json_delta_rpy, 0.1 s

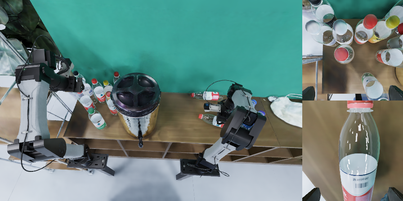R 276 -440 377, -3 -3 -100, 96 -26 -2, 84. L 282 359 594, 46 0 -89, 2 -100 1, 92. Camera -130 -30 1155, 54 1 -84, 5 -100 2

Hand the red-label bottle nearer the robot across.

{"right": {"position": {"x": 2.2, "y": 0.3, "z": -6.9}}}
